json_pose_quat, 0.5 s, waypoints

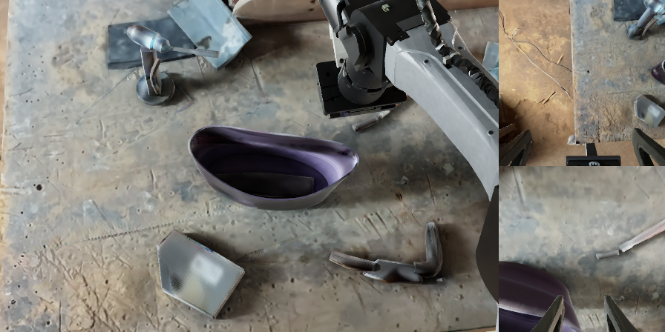R 411 -145 108, 21 3 -98, 9 -100 -1, 39. L 278 330 298, 45 0 -89, 0 -100 0, 93. Camera 2 1 859, 40 -1 -92, -7 -100 -2
{"right": {"position": [0.411, -0.145, 0.108], "rotation": [0.010, -0.994, -0.043, -0.104], "gripper": 0.039}, "left": {"position": [0.278, 0.330, 0.298], "rotation": [0.000, 0.973, 0.002, 0.230], "gripper": 0.093}}

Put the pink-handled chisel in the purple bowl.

{"right": {"position": [0.459, -0.222, 0.089], "rotation": [-0.034, -0.919, 0.384, -0.083], "gripper": 0.042}}
